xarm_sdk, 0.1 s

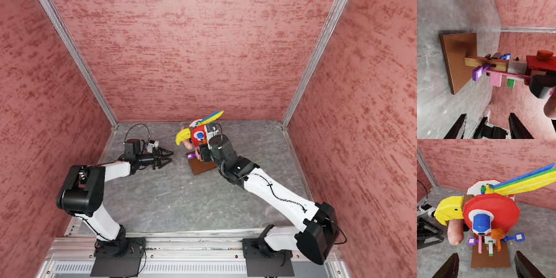R 341 -55 302, 84 36 -40, 39 -92 -1, 56. L 380 132 136, 35 -88 -32, 13 -29 95, 44. Camera -124 -60 889, 64 0 -77, 0 -100 0
right.set_servo_cartesian([340.7, -55.2, 302.0, -178.3, -66.2, 21.4])
right.set_gripper_position(531)
left.set_servo_cartesian([379.7, 132.1, 135.7, 108.7, 0.6, 21.9])
left.set_gripper_position(419)

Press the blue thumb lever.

right.set_servo_cartesian([336.0, -53.4, 297.2, -178.5, -65.5, 22.2])
right.set_gripper_position(534)
left.set_servo_cartesian([379.5, 131.9, 135.6, 108.6, 0.6, 21.8])
left.set_gripper_position(422)
